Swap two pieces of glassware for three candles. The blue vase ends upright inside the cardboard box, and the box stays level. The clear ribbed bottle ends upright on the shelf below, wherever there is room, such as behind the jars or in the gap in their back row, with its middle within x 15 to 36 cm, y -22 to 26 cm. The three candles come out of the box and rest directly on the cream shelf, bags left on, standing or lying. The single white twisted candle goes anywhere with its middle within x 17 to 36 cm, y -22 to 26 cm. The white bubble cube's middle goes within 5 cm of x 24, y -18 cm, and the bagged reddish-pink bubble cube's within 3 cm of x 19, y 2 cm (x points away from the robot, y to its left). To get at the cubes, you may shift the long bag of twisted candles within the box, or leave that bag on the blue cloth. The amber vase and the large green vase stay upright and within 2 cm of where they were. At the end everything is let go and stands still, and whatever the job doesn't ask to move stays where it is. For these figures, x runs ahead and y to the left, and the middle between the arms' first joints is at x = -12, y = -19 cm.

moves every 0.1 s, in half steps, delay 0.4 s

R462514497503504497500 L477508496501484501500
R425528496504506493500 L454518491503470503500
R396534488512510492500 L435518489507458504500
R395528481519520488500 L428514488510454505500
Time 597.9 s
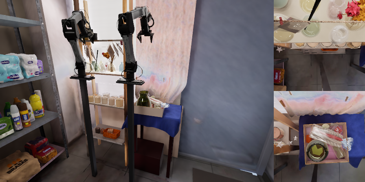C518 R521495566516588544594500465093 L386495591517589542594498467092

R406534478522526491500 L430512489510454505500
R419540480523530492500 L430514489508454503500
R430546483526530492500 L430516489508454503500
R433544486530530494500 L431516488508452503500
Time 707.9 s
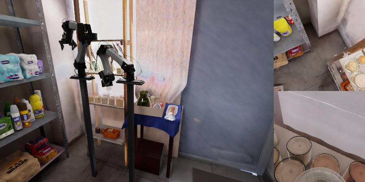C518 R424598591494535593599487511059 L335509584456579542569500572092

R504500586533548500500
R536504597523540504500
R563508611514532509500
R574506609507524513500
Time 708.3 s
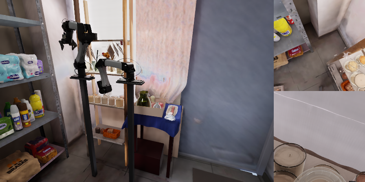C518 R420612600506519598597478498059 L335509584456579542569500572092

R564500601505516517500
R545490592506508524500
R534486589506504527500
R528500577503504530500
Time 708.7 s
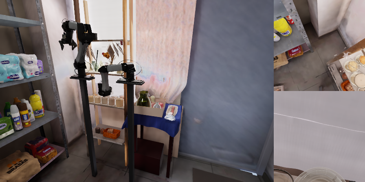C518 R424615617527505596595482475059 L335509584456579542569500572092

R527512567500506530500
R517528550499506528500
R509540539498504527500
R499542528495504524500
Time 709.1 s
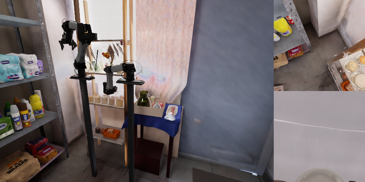C518 R435618630534508594593486467059 L335509584456579542569500572092

R496538525494506522500
R492524527492508524500
R489512527492510527500
R487510521495508527500
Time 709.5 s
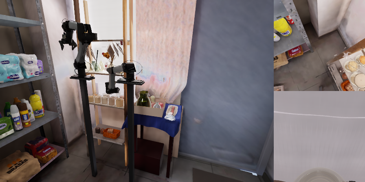C518 R441627638538519591593491463059 L335509584456579542569500572092

R482508519498506524500
R478504520501504521500
R480506516502504517500
R487500512504502513500
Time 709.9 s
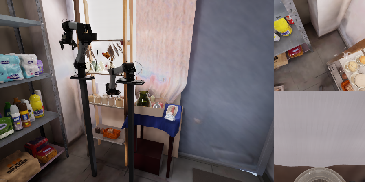C518 R443637639540532586591490461059 L335509584456579542569500572092

R490494510505502509500
R491494505504502507500
R491494505503502506500
R493494507
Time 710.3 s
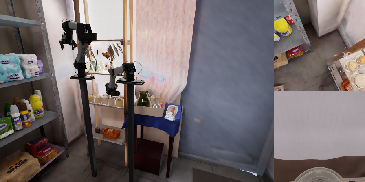C518 R442640640539538584591495459059 L335509584456579542569500572092

R493494507
R493494507
R493494507
R493494507
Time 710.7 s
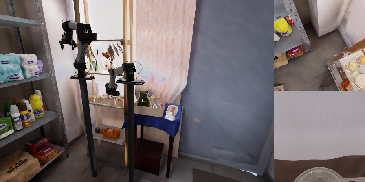C518 R442640640539538584591497459059 L335509584456579542569500572092

R493494504
R494494505
R494494505
R493494504
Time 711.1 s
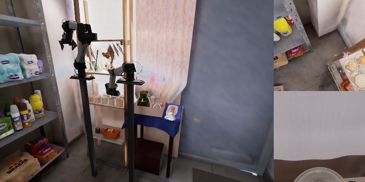C518 R442640641539538584591497459059 L335509584456579542569500572092

R493494504503500503518
R494494505503500503518
R494494505503500503510
R494494505
R494494505
R496494504
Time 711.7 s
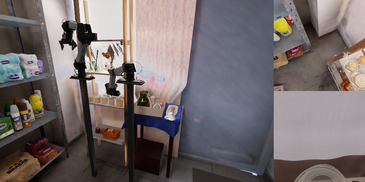C518 R442640641539538584591497459070 L335509584456579542569500572092

R494466500514502498500
R494438497526502492500
R489416488526498487500
R479394489525498485500
R464382470519494491500
R452370454517494495500
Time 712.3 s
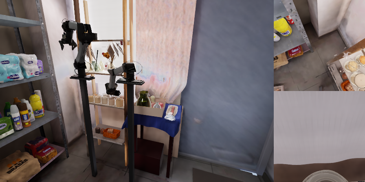C518 R441638642538536585591501459075 L335509584456579542569500572092

R457386425507496502500
R470410400496500504500
R487428381493504510500
R497432374494506517500
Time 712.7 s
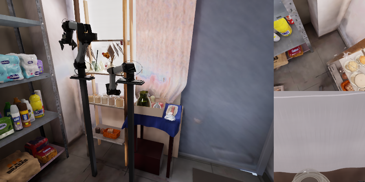C518 R443629634537522590592503462075 L335509584456579542569500572092

R507434373494508520500
R513430376495510524500
R521424382495512530500
R525420386495512532500
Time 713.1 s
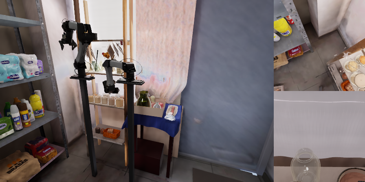C518 R441621615534529590594496466075 L335509584456579542569500572092

R540412400495516535500
R550410410493520537500
R566410425492526535500
R576414435493530537500
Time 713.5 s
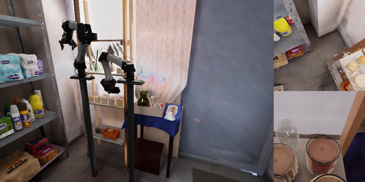C518 R447615590534542584594492465075 L335509584456579542569500572092

R591424445489534535500
R606434450485538531500
R617450467482538528500
R618464483482538525500
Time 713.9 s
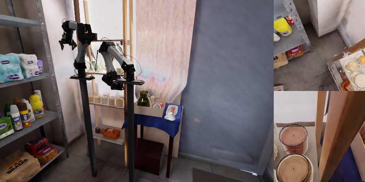C518 R460602573538554575590495457075 L335509584456579542569500572092

R619480504481532521500
R615490518482526516500
R615506527480518513500
R614518531478512512500
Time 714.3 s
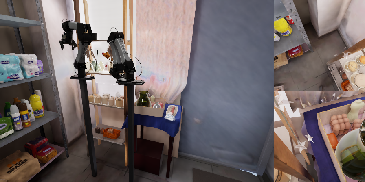C518 R481592565546566559578502437075 L335509584456579542569500572092

R613526545481508515500
R614538546481506515500
R616548542484504515500
R615556541485502516500
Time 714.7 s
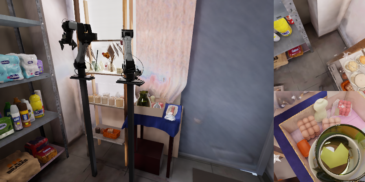C518 R505592565552576539559501419075 L335509584456579542569500572092

R612564538490500515500
R612568541494500514500
R602574536495500513500
R595578534497498511500
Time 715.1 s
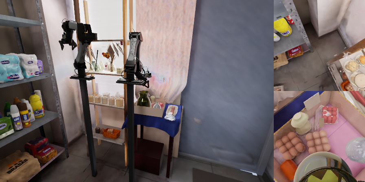C518 R524598571550582528549499413075 L335509584456579542569500572092

R577582532500496508500
R565586529501496507500
R539588524500494506500
R525586524503494503500
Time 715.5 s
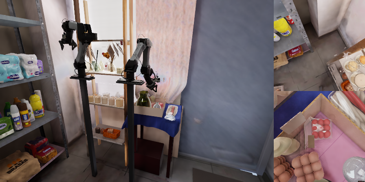C518 R545611576546587520543498410075 L335509584456579542569500572092

R511552517503494500500
R505520514
R508496514
R514490517
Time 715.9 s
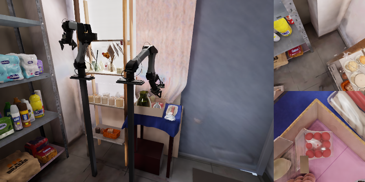C518 R556627579542589519542499409075 L335509584456579542569500572092

R511492515
R509492513
R509492513
R509492513
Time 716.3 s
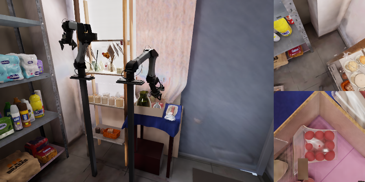C518 R556634580540589520544499410075 L335509584456579542569500572092

R509492513
R509492513
R507492510
R505494506
R504494504
R503496503
R501494504
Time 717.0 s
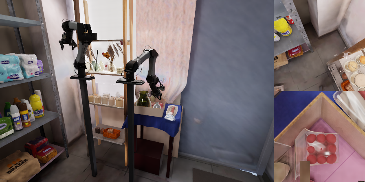C518 R557634581541589520545500411075 L335509584456579542569500572092

R501496504
R501496504
R501496504
R503494506
R501496504
R503494506
R501496504
R511522506
R520546506500500500500
R521570502497500503495
R514580495496500504495
R506556495496500504494
R503546494496498504495
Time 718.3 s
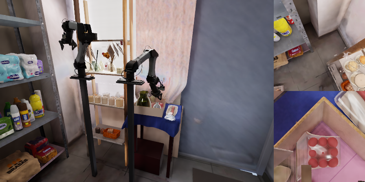C518 R559635582542588522545501411075 L335509584456579542569500572092

R507542499
R506536497
R500538492494500505500
R499536493494500505500
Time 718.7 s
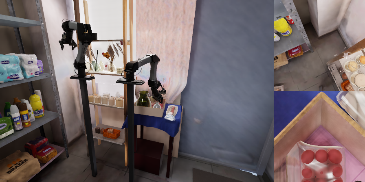C518 R562645583541589521544501410069 L335509584456579542569500572092

R500528497
R500526494
R500524494
R500526494
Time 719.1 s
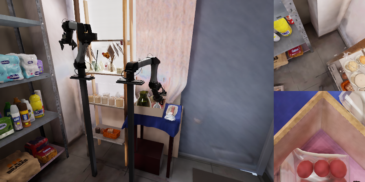C518 R564650584541589521545500411067 L335509584456579542569500572092

R499526493
R495520491
R495514491
R496506498499500501500
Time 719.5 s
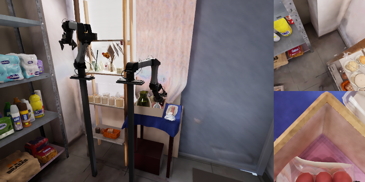C518 R566653585541589521545501410067 L335509584456579542569500572092

R500502503500500500500
hold
R499502501500500500495
R499502501500500500495
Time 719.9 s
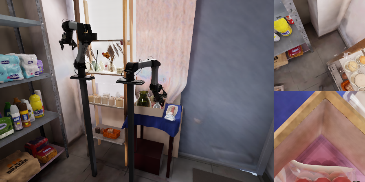C518 R566655585541589521545500410067 L335509584456579542569500572092

R499504501500500500490
R497504500500500500490
R497504500500500500490
R496504498500500500490
R496504498500500500490
R496506498499500501490
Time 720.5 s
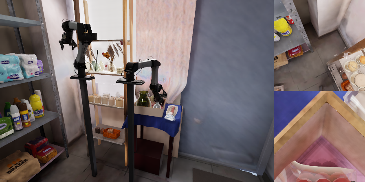C518 R566655585541589521545501410056 L335509584456579542569500572092

R494506497499500501495
R494506497499500501495
R494506497499500501495
R494506497499500501505
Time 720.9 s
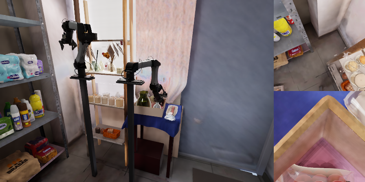C518 R567655585541589521545501410049 L335509584456579542569500572092

R494506497
R494506497
R494506497
R494504497
R494504497
R494504497
R494504497
R494504497
R496504498
R494504497
R496504498
R497504497
R505474506
R515446516501500499500
R514418515
R515392516
R516356520507500493500
R515336522507500493500
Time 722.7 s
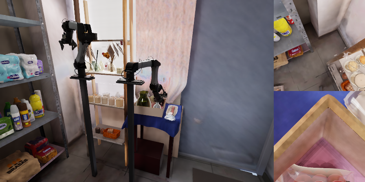C518 R567655585541589521545501410049 L335509584456579542569500572092

R491330517506498492500
R468332513505498490500
R443342501502496490500
R428350496502496490500
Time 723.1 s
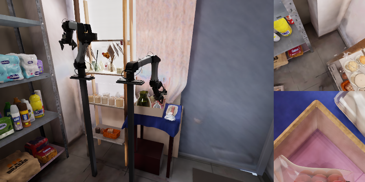C518 R565646583539590518545499410049 L335509584456579542569500572092

R420358487503496489500
R416362483505496487500
R407372477505496487500
R403382473506494486500
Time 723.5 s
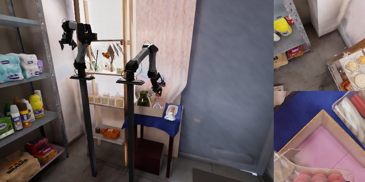C518 R557621582539590519548498412049 L335509584456579542569500572092

R399398465508494488500
R395410458508494488500
R390422452509492489500
R387432449510490488500
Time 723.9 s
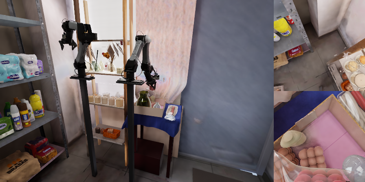C518 R540602578540589522554497416049 L335509584456579542569500572092

R387442447513490488500
R389448445515488489500
R390454449519488491500
R391456457523486492500
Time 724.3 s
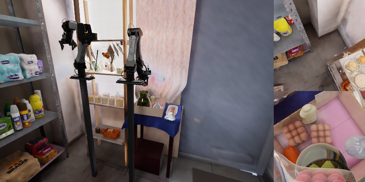C518 R522591572540588526561496421049 L335509584456579542569500572092

R389450478526486495500
R388444497531488498500
R384444513530488500500
R373440522528488501500
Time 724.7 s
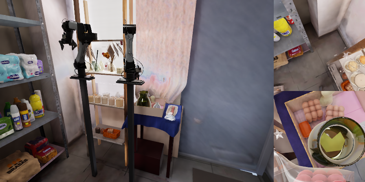C518 R496584562536586536576495435049 L335509584456579542569500572092

R369438535525488501500
R370442542523488501500
R371442555521488499500
R371442558517486498500
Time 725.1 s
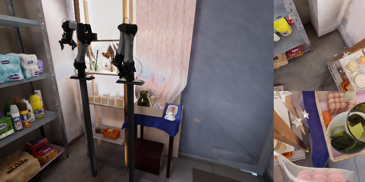C518 R478579558532584544585495448049 L335509584456579542569500572092

R372442562514484495500
R373442563512484495500
R373442566509482495500
R373444569507480496500
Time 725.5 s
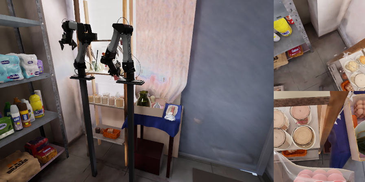C518 R454572563525581553591498459049 L335509584456579542569500572092

R377448574504480496500
R383452574500480497500
R401460581496482498500
R416464589493484501500
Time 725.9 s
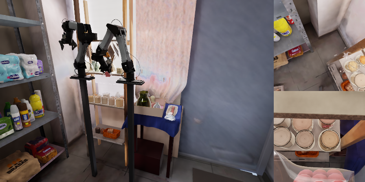C518 R429565574521580556595497469049 L335509584456579542569500572092

R454478600486488505500
R488490610480492508500
R513500605479494506500
R519506597481494506500
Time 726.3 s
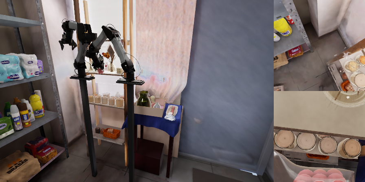C518 R409559586516581556598496478049 L335509584456579542569500572092

R516514576490492504500
R512518563496492504500
R510530531497494500500
R509538513499496499500
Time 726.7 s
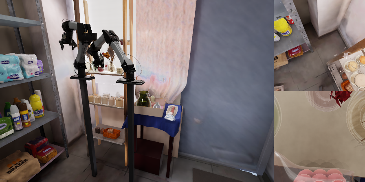C518 R407559602513586549598497480049 L335509584456579542569500572092

R507524502
R512520495
R506508497497498497500
R500496503500500500500
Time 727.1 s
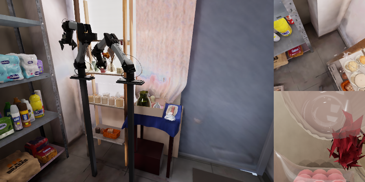C518 R410565613511589544598497482049 L335509584456579542569500572092

R500496503501500501515
R500496503501500501515
R500496503500500500510
R501496504
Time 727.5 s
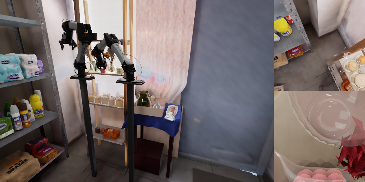C518 R409565614509589545598498482049 L335509584456579542569500572092

R501496504
R501494504
R501492504
R501492504
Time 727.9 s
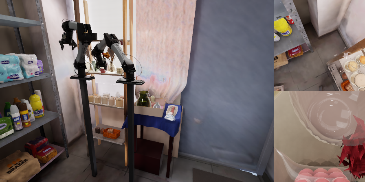C518 R409565614509589545598499483063 L335509584456579542569500572092

R501492504
R501492504
R501492504
R501492504
R501494504
R501496504
R503498503
R504498502
R504498502
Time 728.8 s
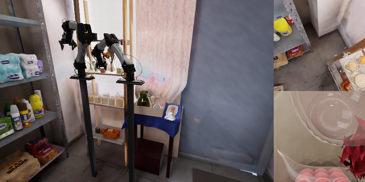C518 R409565614509589545598499483064 L335509584456579542569500572092

R504498502
R504498502
R504498502
R504498502
hold
R504498502
hold
R503468492504498502500
R501436480507496504500
R500420465515494505511
R495402453525490504511
R492408442537488501510
R491426429538486497506
R501454442527490494500
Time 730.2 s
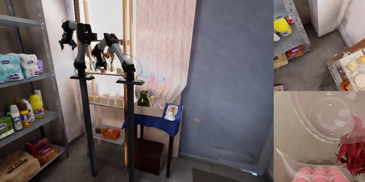C518 R410564613509589545599498483066 L335509584456579542569500572092

R507466449526492492506
R506468456527492494506
R511466457527494494500
R504462463521494497500
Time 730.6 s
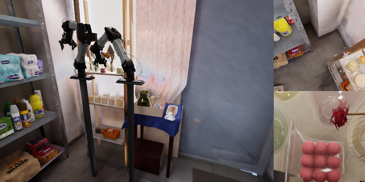C518 R408554604504581558599503490079 L335509584456579542569500572092

R504462469520496498505
R504464475518496499505
R502466473518496499500
R502466473517496498500
